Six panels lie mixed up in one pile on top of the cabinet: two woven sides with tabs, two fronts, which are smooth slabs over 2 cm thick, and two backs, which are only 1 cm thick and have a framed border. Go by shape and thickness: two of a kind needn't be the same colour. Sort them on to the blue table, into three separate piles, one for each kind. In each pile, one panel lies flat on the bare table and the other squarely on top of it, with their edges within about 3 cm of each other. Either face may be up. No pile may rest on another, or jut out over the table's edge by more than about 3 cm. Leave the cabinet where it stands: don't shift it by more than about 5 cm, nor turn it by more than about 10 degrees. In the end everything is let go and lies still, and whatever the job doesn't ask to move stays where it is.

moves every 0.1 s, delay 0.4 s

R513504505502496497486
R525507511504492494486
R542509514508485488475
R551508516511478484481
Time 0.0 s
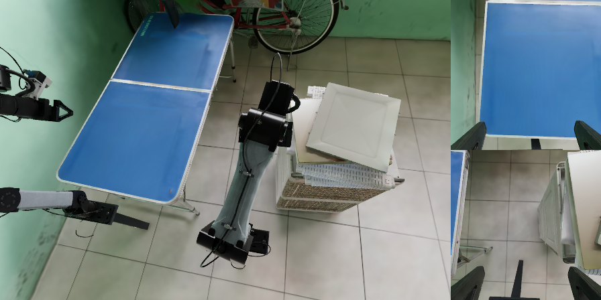C564 R513643330507588546599501484092 L342641361511588547598498481093

R555508510511474480481
R554508506511471477489
R552509500511471474489
R551509496511472472493
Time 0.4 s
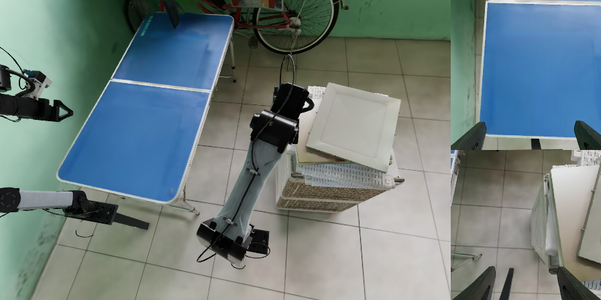C564 R528645334514583554599490489061 L342641361511588547598498481093

R548510489510473471500
R547510484509474470500
R545510478508476469500
R543510474508477468500
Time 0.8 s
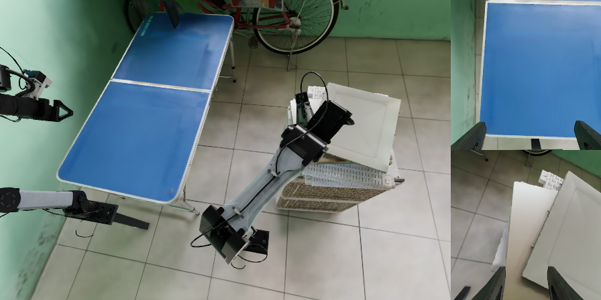C564 R551648333524570567593463505044 L342641361511588547598498481093

R539510468507479467500
R536510464507481467500
R531509458506483466500
R527508455506485466500
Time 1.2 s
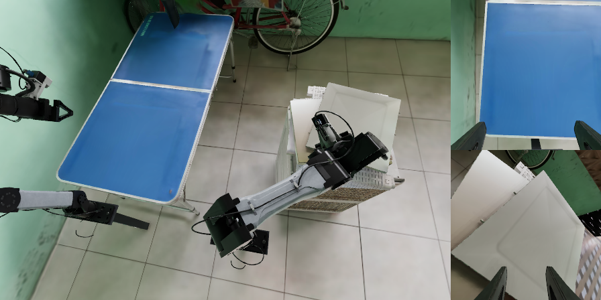C564 R572652324534554577573434515044 L342641361511588547598498481093

R521510453505486467500
R516513453504488469500
R508522477503489479500
R501530501502490488500
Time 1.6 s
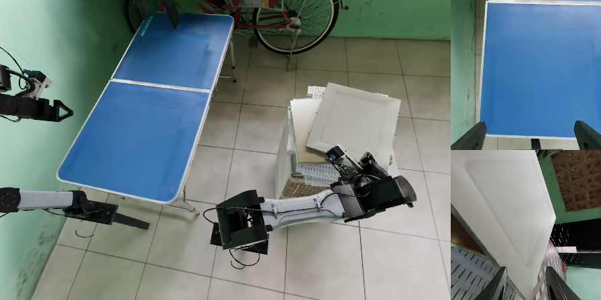C564 R588656308543535583542411516044 L342641361511588547598498481093

R504517522502492494500
R510501530501495496500
R505494522501497498500
R502493508
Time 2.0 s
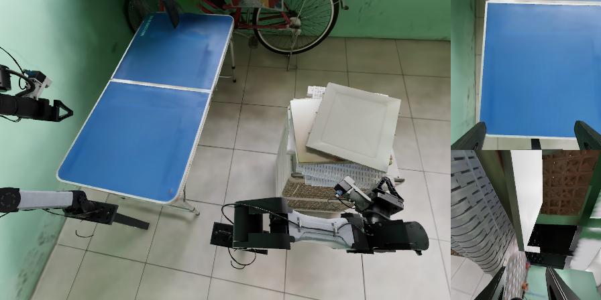C564 R596662295547521586513402517044 L342641361511588547598498481093

R502493500
R501493500
R501493500
R501493500
